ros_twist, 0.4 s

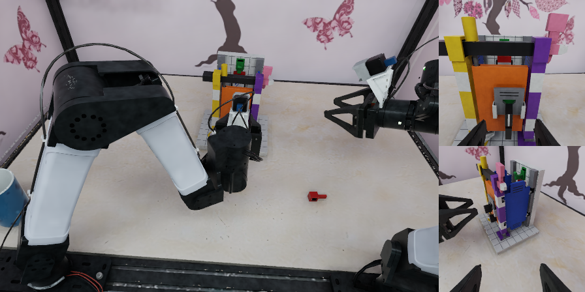R 317 -230 191, 52 79 -31, 83 -55 -1, 59. L 327 -26 139, 100 -8 2, -8 -100 2, 50. Camera -193 5 543, 72 2 -69, 5 -100 3

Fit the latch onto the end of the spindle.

right_twist: {linear: {x: -0.031, y: 0.013, z: -0.096}, angular: {x: -0.18, y: 0.69, z: -0.48}}
right_gripper: {position: 0.060}
left_twist: {linear: {x: -0.004, y: 0.001, z: -0.045}, angular: {x: 0.09, y: 0.26, z: -0.01}}
left_gripper: {position: 0.035}
